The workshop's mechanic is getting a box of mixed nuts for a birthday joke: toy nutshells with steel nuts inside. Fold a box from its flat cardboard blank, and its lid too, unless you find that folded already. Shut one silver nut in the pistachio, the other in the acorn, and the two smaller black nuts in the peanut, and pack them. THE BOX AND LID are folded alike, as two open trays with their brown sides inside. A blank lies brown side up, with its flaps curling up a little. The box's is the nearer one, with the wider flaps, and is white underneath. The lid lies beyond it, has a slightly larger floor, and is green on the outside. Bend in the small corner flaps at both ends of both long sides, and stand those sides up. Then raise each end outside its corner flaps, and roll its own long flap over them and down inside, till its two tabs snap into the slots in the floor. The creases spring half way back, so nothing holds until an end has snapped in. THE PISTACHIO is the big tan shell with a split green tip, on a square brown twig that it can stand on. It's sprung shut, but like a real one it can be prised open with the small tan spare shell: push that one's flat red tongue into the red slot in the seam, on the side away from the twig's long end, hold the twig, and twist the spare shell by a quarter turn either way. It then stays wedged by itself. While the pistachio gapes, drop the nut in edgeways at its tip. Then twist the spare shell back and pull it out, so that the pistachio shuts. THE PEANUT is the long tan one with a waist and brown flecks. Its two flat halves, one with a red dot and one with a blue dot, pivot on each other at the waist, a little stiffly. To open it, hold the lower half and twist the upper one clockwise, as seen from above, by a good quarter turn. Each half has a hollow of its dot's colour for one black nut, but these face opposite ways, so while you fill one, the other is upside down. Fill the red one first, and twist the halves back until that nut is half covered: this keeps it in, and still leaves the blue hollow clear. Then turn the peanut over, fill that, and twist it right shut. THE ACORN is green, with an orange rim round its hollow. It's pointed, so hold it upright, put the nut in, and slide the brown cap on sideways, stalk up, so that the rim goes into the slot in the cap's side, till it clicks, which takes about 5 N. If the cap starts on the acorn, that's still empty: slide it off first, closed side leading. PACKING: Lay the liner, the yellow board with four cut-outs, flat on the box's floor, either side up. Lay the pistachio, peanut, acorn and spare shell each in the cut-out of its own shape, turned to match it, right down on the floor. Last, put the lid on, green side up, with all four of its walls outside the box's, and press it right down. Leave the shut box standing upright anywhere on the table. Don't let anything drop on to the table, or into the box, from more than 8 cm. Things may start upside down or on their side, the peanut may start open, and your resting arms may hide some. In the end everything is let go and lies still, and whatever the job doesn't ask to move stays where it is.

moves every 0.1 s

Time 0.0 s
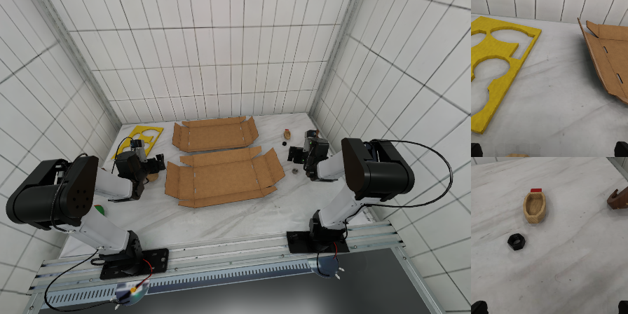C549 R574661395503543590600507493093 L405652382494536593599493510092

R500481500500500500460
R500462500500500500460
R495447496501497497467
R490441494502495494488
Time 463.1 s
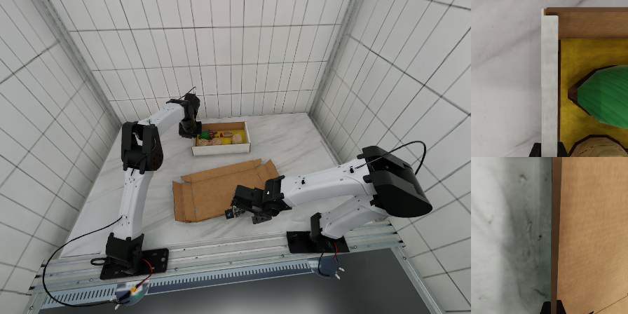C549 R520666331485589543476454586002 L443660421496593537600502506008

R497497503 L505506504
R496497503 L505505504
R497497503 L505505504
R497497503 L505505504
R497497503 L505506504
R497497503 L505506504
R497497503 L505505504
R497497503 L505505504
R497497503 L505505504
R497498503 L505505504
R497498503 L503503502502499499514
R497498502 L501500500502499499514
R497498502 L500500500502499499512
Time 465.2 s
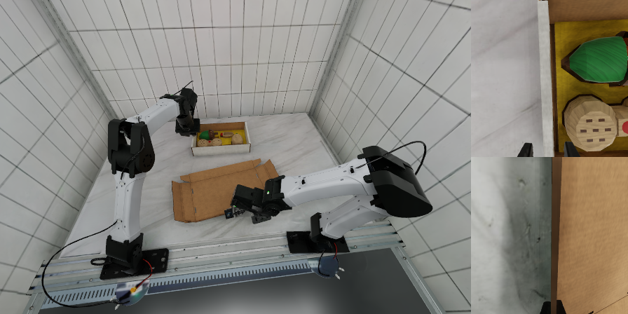C549 R520665331485589543477454586002 L444649412499592538600501499021

R499499502 L501481443496533503500
R499499502 L501482441497538502500
R499499502 L501482441498541502500
R499499502 L501485440499543502500
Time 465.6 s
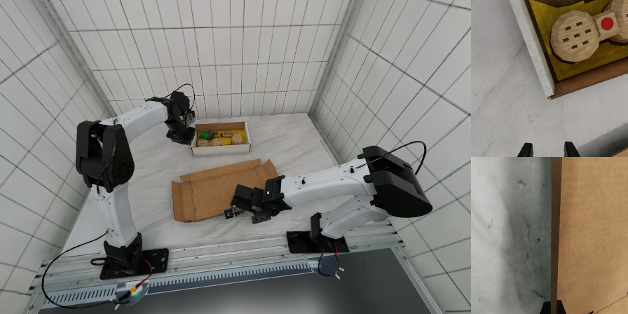C549 R519665331484589543477454586002 L444644393508595532594503466021

L501487439498544502500
L499491437497544502500
L498493435496544502500
L497496433495542502500
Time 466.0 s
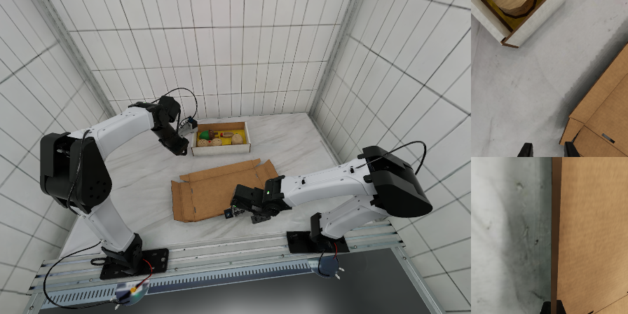C549 R519665331484589543477454586002 L445640376517595525574505433021

L497497433494541502500
L497500436494539502500
L497502439494537502500
L498506444494533501500
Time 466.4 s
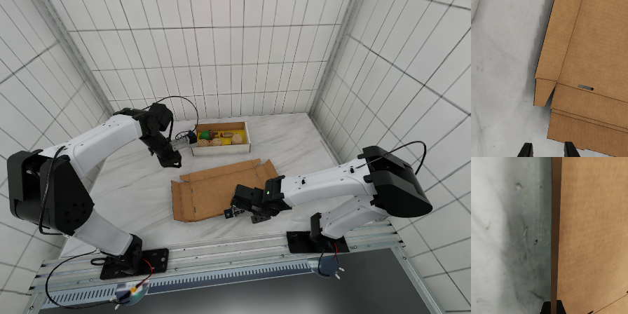C549 R519665331484589544477454586002 L444638360521596516546505411021

L499508449494530501500
L500511456494525500500
L500512462494521500500
L501511468494517499500
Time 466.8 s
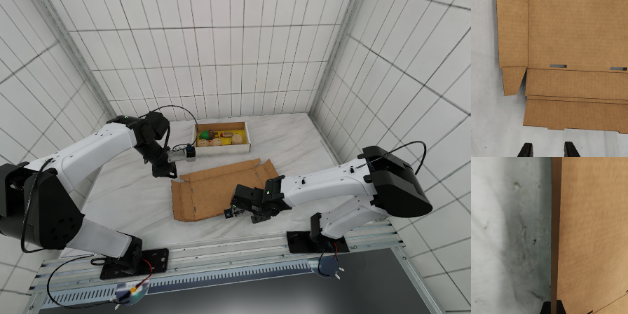C549 R519665331484588544477453585002 L444641350522597509527503404021

L502510472495515499500
L502507477496511499500
L502506480496509498500
L502504484496506498500
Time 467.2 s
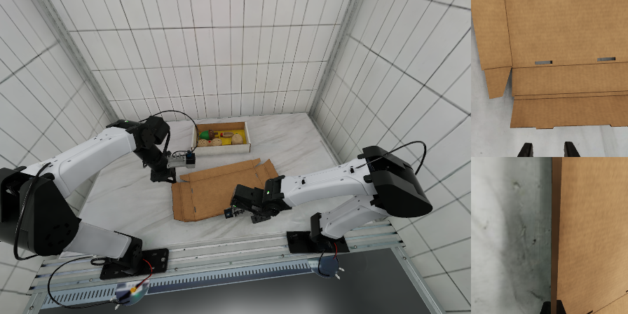C549 R519665331484588544477453585002 L444642347522597507518503402021

L502504486496505498500
L502503487496504498500
L502503488496503498500
L502503488496503498500
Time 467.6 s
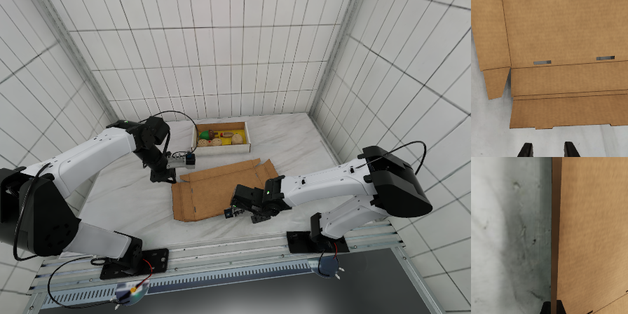C549 R519665331484588544477453585002 L444642346522597507517503402021

L502503488496503498500
L502503488496503498500
L502503488496503498500
L502503488496503498500
L501502489496502498500
L501501492497502499500
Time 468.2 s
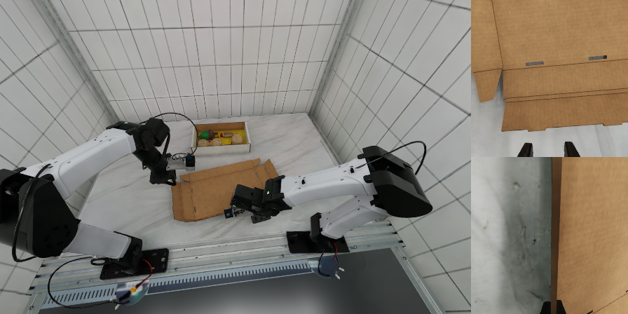C549 R519665331484588544477453585002 L444643344523597504515501401021

L500500495
L500501497
L500501497
L500501498
L500500498
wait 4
L505505512499501502491
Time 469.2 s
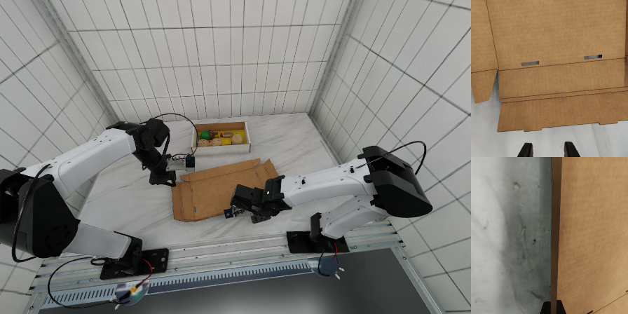C549 R519665331484588544477453585002 L445643344523597503514499401020

L509511525499501505491
L513515538499502507487
L509513535500501507489
L508512539502500508493
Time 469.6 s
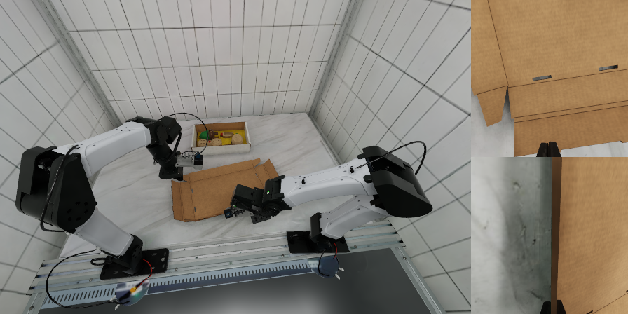C549 R519665331484588544477453585002 L449647351519598498510496401000

L508512541503499509500
L511515548503500510500
L507514537502499508500
L506514537502499509500
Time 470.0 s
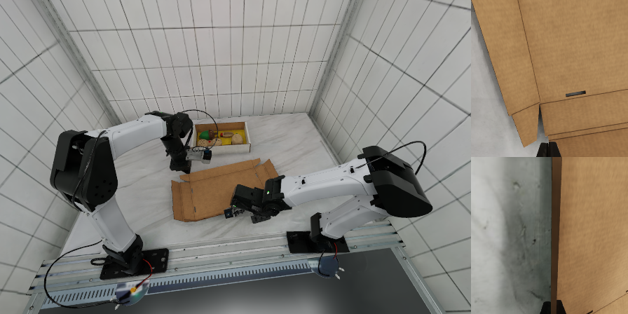C549 R519665331484588544477453585002 L453651361513599497507496400000

L506513539502499509500
L510516546501499510500
L505516533500499509500
L503522527498498510500
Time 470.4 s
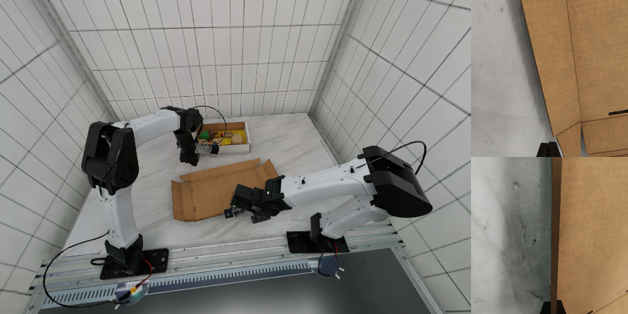C549 R519665331484588544477453585002 L457655374508600499506498400000

L502526525496499510500
L502533522495499508500
L498541511493498506500
L494543501492498505500
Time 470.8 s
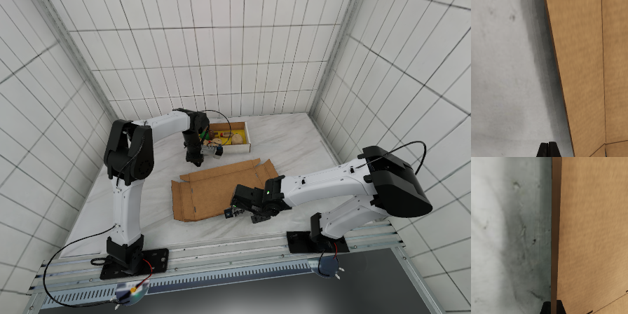C549 R519665331484588544477453585002 L459663379503600493505493400000

L494541502493498503500
L497532496491498502500
L500522489490499501500
L502510485490498501500
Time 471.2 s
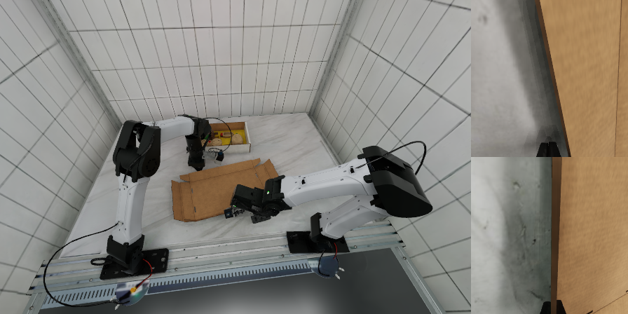C549 R519665331484588544477453585002 L459671377502599486505486401000

L502502482490499501500
L502499481492498501500
L502497479492498501500
L503496476495498502500
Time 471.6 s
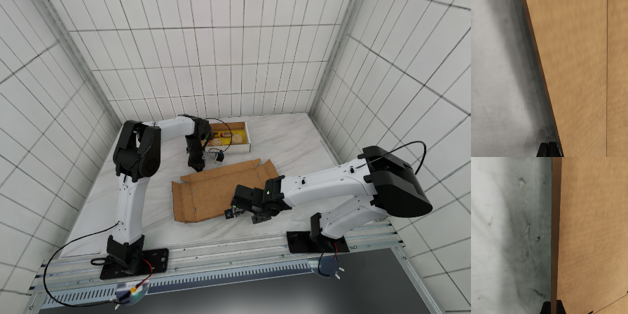C549 R520665331485589543476454586002 L459671375502599484506484401000

R498499501 L504493473498498502500
R497499502 L503492473506499502500
R497498504 L504492476512499502500
R497498505502502501499 L494497484509499502500
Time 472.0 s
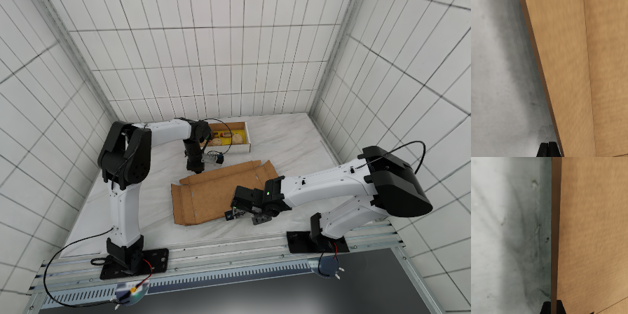C549 R520666330485590542474456586002 L460667371502600495506495400000

R497498505502502501499 L484502495504499503500
R497498505502502501499 L474508504501498503500
R498498505502502502499 L467509507500499504500
R498498505502502502499 L473506506500499503500
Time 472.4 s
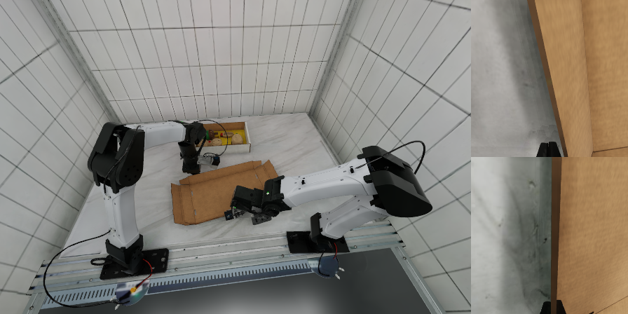C549 R519665330485589542475455586002 L454668370502600496507496400000

R498499504 L476503502501500503500
R499499504 L479502499502501503500
R499499503 L478501496502501503500
R498499503 L483499497
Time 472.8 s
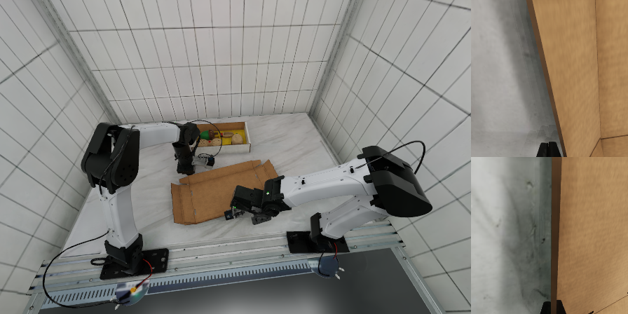C549 R519665330485589543475455586002 L450668370502600497507497400000

R499499503 L483500497
R499499503 L485501497
R499499503 L484501496
R499499503 L484500496
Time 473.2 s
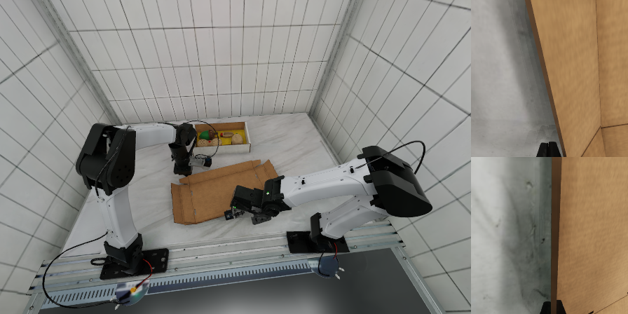C549 R519665330485589543475455586002 L447669369502600498507498400000

R499499503 L484500496
R499499503 L484501495
R499499503 L486501496
R499500503 L489500496
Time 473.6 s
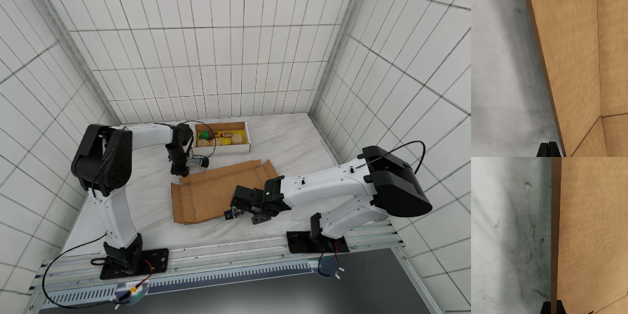C549 R519665330485589543475455585002 L444668369502600499506499400000

R499500502 L491500497
R499500502 L492501496
R499500502 L492501496
R499500502 L492501496
R499500502 L492501496
R499500502 L492501496
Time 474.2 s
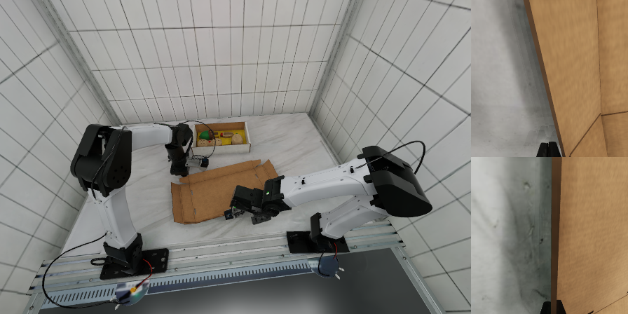C549 R519665330484589543476454586002 L444669369501600499506499400000

R499500502 L493500496
L495500497
L497500497
L498500497
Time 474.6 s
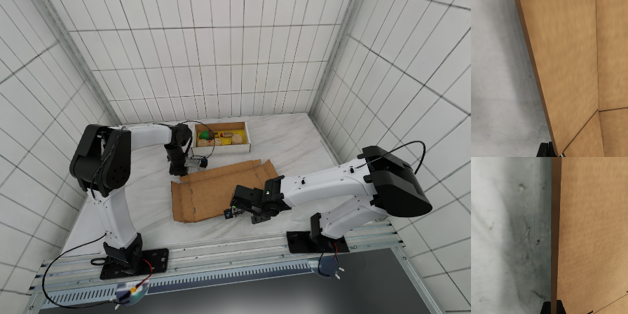C549 R519665331484589543476454586002 L443668369500600499507499400000

L499500497
L499500497
L499500497
L499500497
L499500497
L499500497
L499500497
L499500497
L502500491
L505500485
L507500480
L510500479
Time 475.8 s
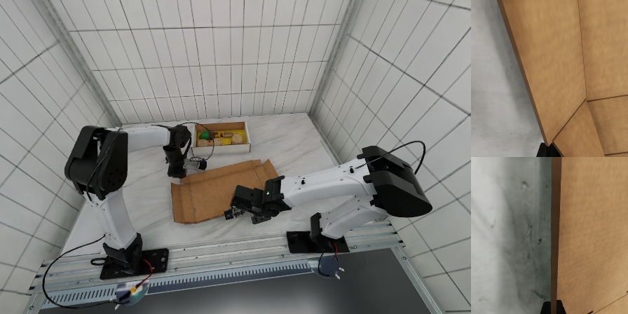C549 R519665331484589543475454585002 L442668365498600499506499400000

L513501479
L515503478
L514503484
L513501491501498497500
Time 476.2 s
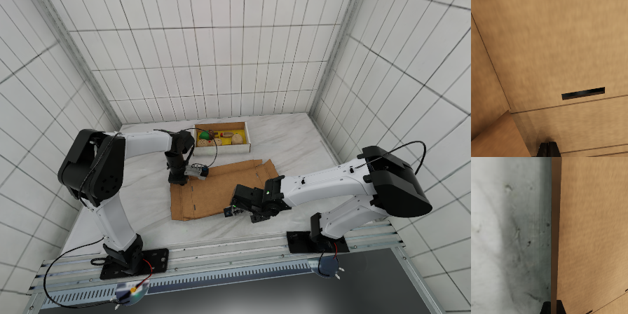C549 R519665332484588545480452585002 L444668357497600496504496400000

R501501496499497498499 L515499498502497497500
R501501496499496497499 L518499501503497496500
R502501496499496497499 L522500502503497496500
R502501496499496497499 L523500503504497496500
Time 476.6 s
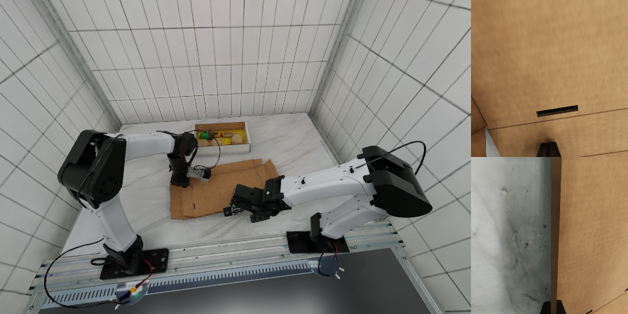C549 R518665332483587546481452585002 L447668355497600495504495400000

R502502496499496496499 L518483504504497497500
R502502496498496496499 L514467506504497497500
R503502495498496496499 L511458504504494497500
R503502495498496496499 L511455501505492496500
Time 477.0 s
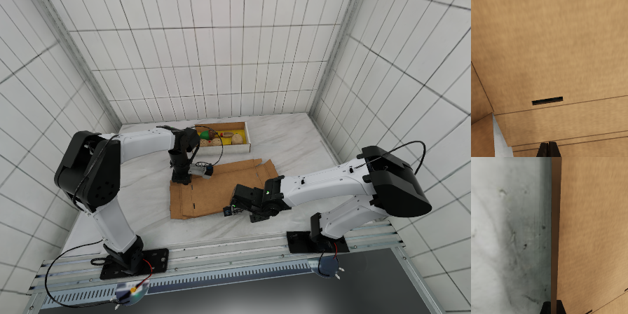C549 R518665332483587546481452585002 L450660354497600496506496400000

R503501495498496496499 L511472483504485497500
R503501495498496496499 L512487469502479498500
R503501495498495496499 L511497476502482498500
R503501495498495496499 L511501475502478498500
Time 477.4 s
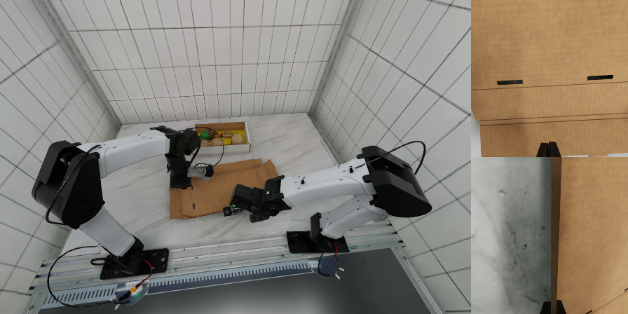C549 R518665332483587546481452585002 L451655344497600496518496402000

R503502495498495496499 L512502475503475497500
R503501495498495496499 L511502482504478497500
R503501495498496496499 L515500480505477496500
R503502495498495496499 L516501478505474496500
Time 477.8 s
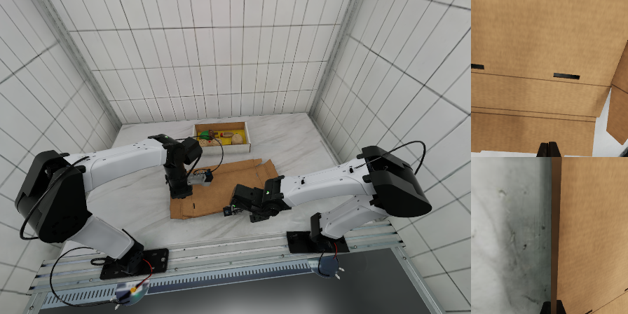C549 R518665332483587546481452585002 L451655334496600495536497407000

R503501495498495496499 L514502483504479497500
R503501495498495496499 L515501481505477496500
R503502495498495496499 L515502478505473496500
R503502495498495496499 L513503482504477496500
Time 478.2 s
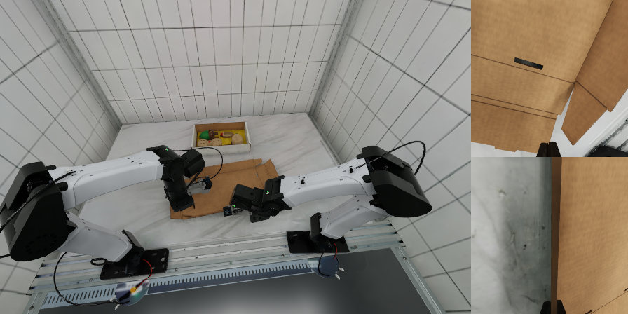C549 R518665332483587546482451585002 L452656323496600496552498415000

R503501495498495496499 L516501480505476496500
R503502495498495496499 L516502477504473496500
R503502495498495496499 L514503482504478497500
R503502495498495496499 L514503480504476497500
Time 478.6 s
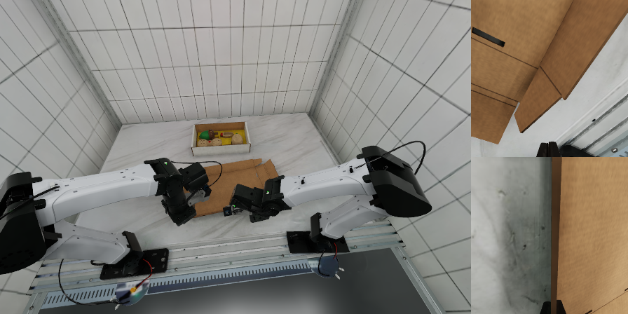C549 R518665332483587546482451585002 L454656314497600497566499425000

R503502495498495496499 L514504477504473497500
R504502495498495496499 L513516482503478497500
R503502495498496496499 L512525492503483496500
R503502495498496496499 L512533505503487495500
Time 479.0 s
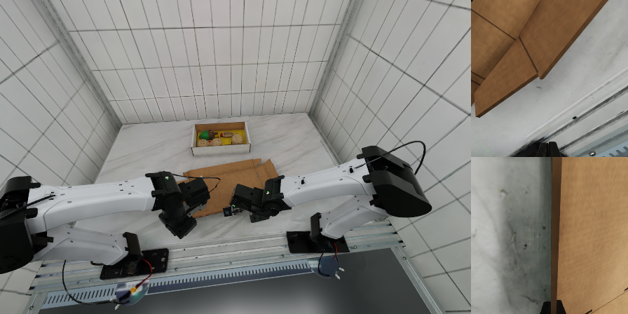C549 R518665332483587546480451585002 L453661305495600495577501436000

R503501495498497497499 L516537510504491494500
R503501495498497497499 L518525520505494493500
R503501495498497497499 L518511529506496493500
R503501495498497497499 L517500537506497492500
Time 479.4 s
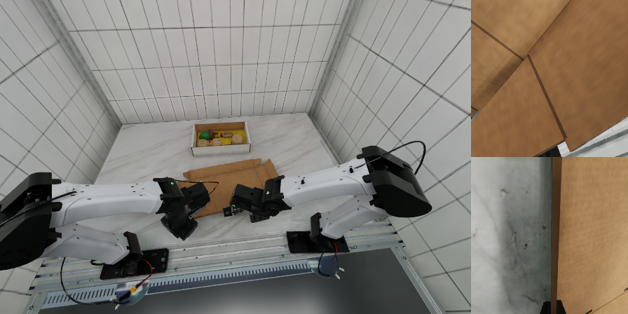C549 R518665332483587546480452585002 L452669307495600494581501441000

R503501495498497497499 L515496538506499493500
R503501496498498497499 L517495538505501494500
R502501497498498498499 L518496537505503495500
R500500498 L519497537505503495500
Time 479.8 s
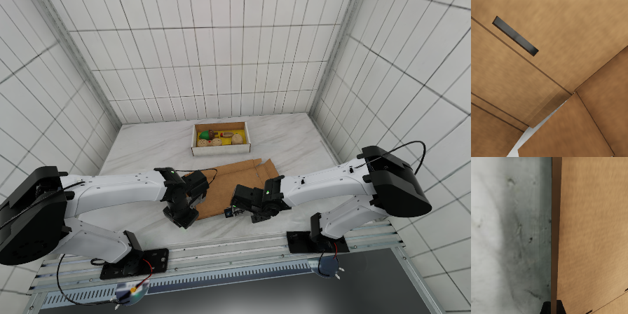C549 R519665332485588545477452585002 L452668315497600494582499442000

R499500498 L519498536505502495500
R498500498 L518482530506502495500
R498500498 L518466524506502495500
R498500498 L513460522506507494500
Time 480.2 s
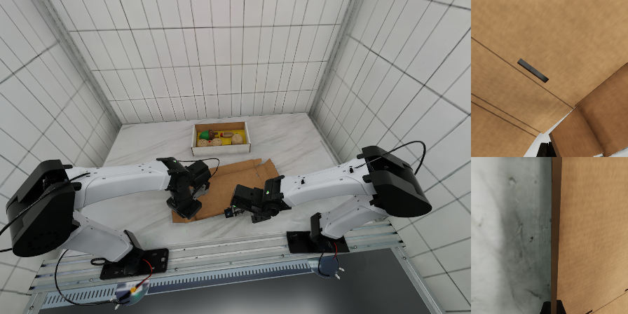C549 R520665332485588545477453585002 L455662321499600496581499441000

R498500498 L505462520506511494500
R498500498 L496472520506517494500
L492479521506523493500
L493482523507527492500
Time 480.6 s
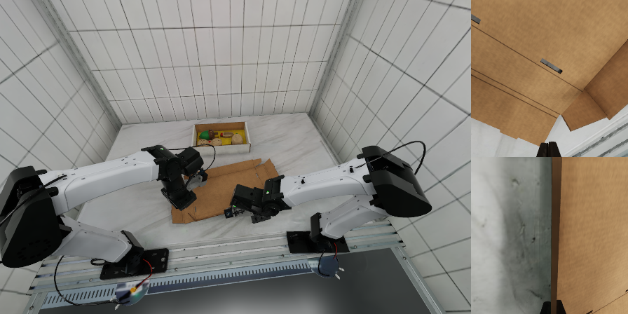C549 R519665331485588544477453585002 L452654326502600499572497430000

L495482526508529490500
L498481527509531489500
L499480529509532488500
L500480529510533488500
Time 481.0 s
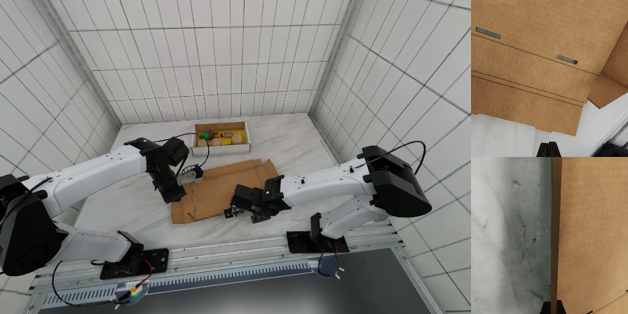C549 R519665331485588544477453585002 L447650331509600500552495415000

L500480529510533488500
L501481527510531489500
L501482525509528489500
L504486522508523491500
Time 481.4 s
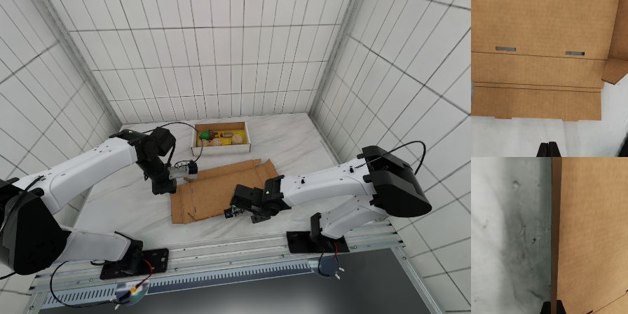C549 R519665331485588544477453585002 L444645336517598501528496404000

L505490519507518492500
L508494516505513494500
L508495515505508495500
L509496515505504496500
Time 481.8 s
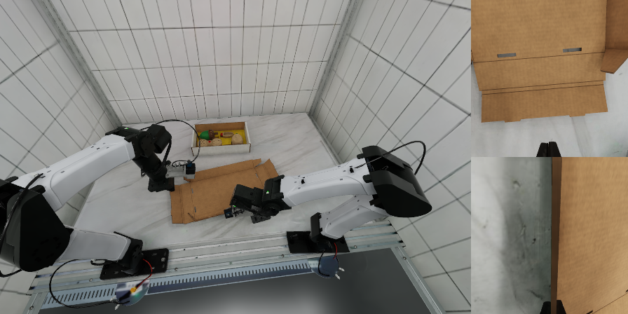C549 R519665331485588544477453585002 L444644337520598499517496401000

L509496515505502496500
L508496515504501496500
L508496515504501496500
L508496515504500496500
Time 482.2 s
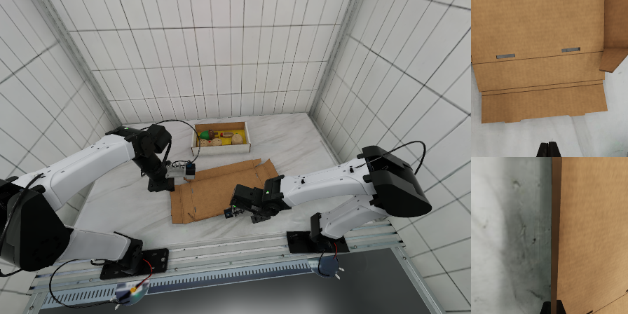C549 R519665331485588544477453585002 L444644336520598499515496401000

L508496515505500496500
L508496515505500496500
L508496515505500496500
L508496515505500496500
L508496515505500496500
L508496515505500496500
L508496515505500496500
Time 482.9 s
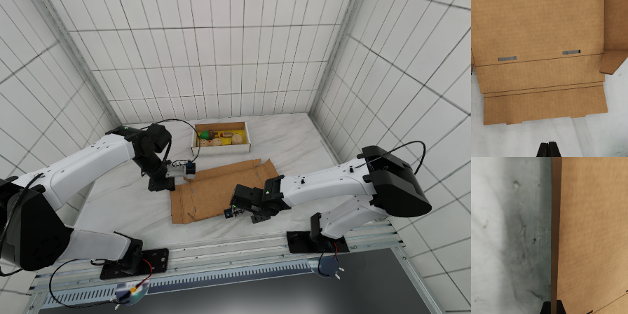C549 R519665331485588544477453585002 L445643338522598500515497401000

L506497513504500497500
L504499508
L502500505
L502500505
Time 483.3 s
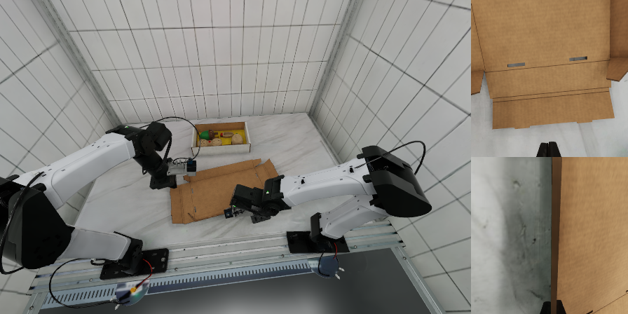C549 R519665331485588544477453585002 L446643339523597502515498401000

L501500504
L492506512503499492540
L484511520504498484540
L477517524505498478540
L480520524507501475523
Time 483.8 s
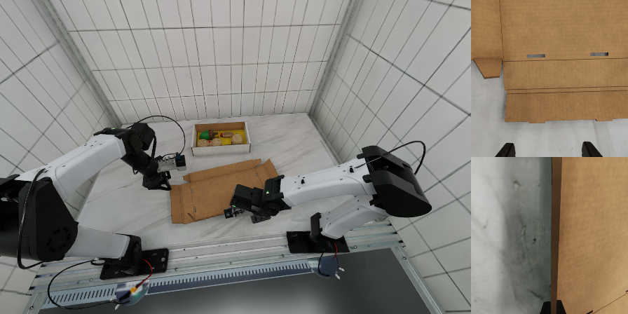C549 R519665331485588544477453585002 L438646345536593507523498403052

L484519524508504473516
L485517525510505472505
L485515526511505471500
L485515525511504471500
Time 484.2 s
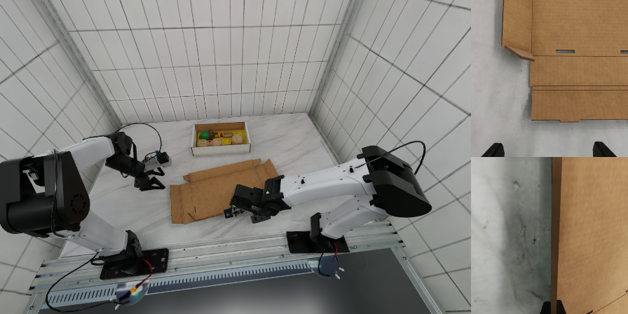C549 R519665331485588544477453585002 L429653352558580512525496403062

L490516520511504473500
L493515518512504476500
L498516513512504481500
L501517508510503485500
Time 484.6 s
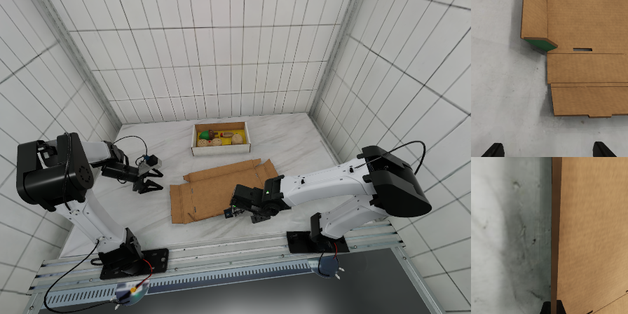C549 R519665331485588544477453585002 L425660356574565515523497403062

L503513504508502489500
L504513501506502491500
L504513498504501492500
L504515496502501492500
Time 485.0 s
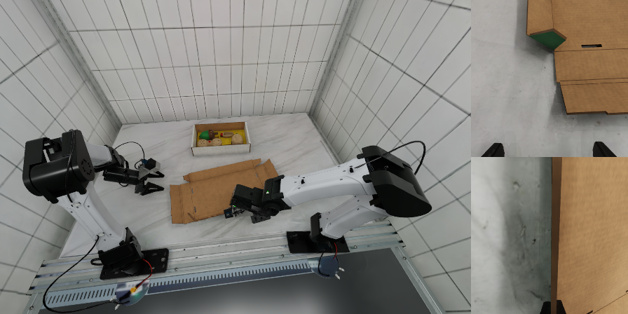C549 R519665331484588544477453585002 L424664358579559518521502402062

L504514495500500493500
L504511495500500494500
L506510495500500495500
L508509496499500495500
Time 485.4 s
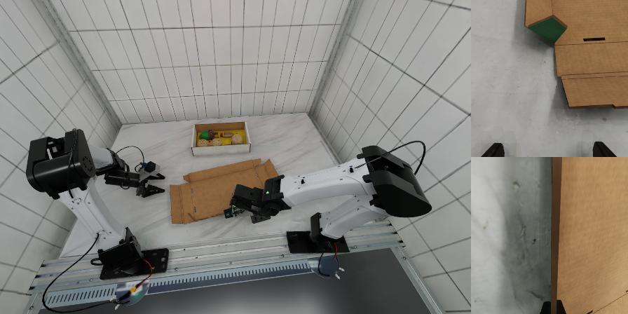C549 R519665331484588544477453585002 L424667358581556519521504402062

L509510496498500495500
L509508496498500496500
L508506495498499496500
L507504494497499496500
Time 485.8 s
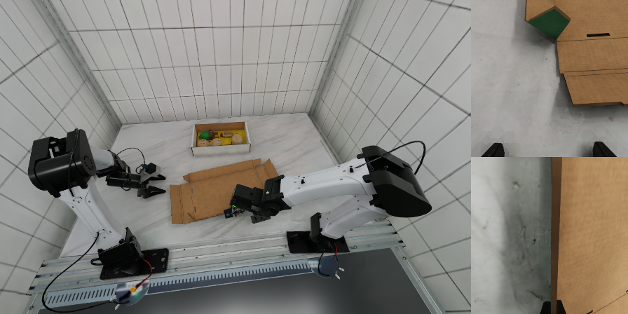C549 R519665331484588544477453585002 L424669359581555520521505402062

L507503494497499496500
L507502494496500496500
L507502494496500496500
L507502494496500497500
L507502493496500497500
L507502493496500497500
L507502494496500497500
L507502493496500497500
L507502493496500497500
L507502493496500497500
L507502493496500497500
L511502495496500497500
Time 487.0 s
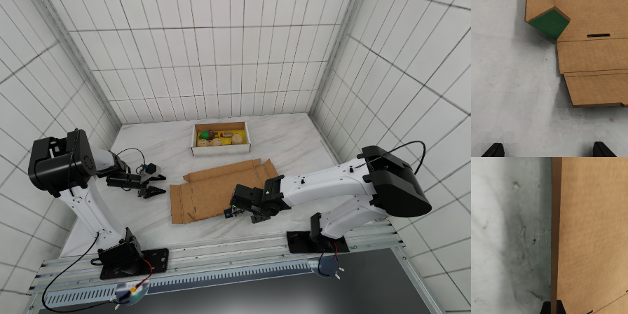C549 R519665331484588544477453585002 L425669358581555520521505402062

L515501497496500497500
L517501500497500498500
L516500502
L514500504499500500500
